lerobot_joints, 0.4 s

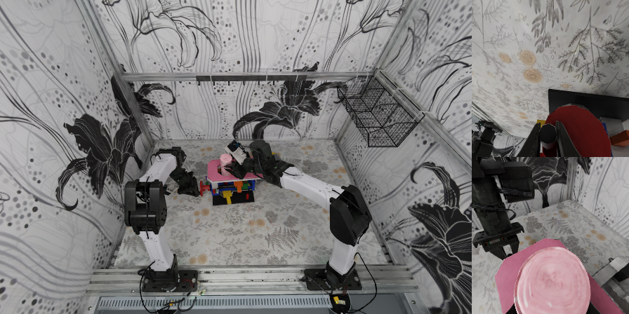R joints 39 107 84 -5 -23 -6, 382 91 236, 39 82 -42, 89 -46 -7, 40. L joints 0 109 85 -74 25 -94, 325 238 103, -11 -40 -91, 99 6 -15, 14. Camera -129 58 895, 64 0 -77, -1 -100 -1
{"right_j1.pos": 39.0, "right_j2.pos": 106.9, "right_j3.pos": 84.5, "right_j4.pos": -5.0, "right_j5.pos": -23.0, "right_j6.pos": -6.5, "right_grip.pos": 42, "left_j1.pos": -0.3, "left_j2.pos": 109.0, "left_j3.pos": 84.7, "left_j4.pos": -74.0, "left_j5.pos": 25.1, "left_j6.pos": -93.9, "left_grip.pos": 15}

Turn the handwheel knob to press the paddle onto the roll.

{"right_j1.pos": 39.0, "right_j2.pos": 106.9, "right_j3.pos": 84.5, "right_j4.pos": -5.0, "right_j5.pos": -23.0, "right_j6.pos": -6.5, "right_grip.pos": 0, "left_j1.pos": -0.5, "left_j2.pos": 107.4, "left_j3.pos": 83.7, "left_j4.pos": -76.2, "left_j5.pos": 25.3, "left_j6.pos": -93.6, "left_grip.pos": 0}
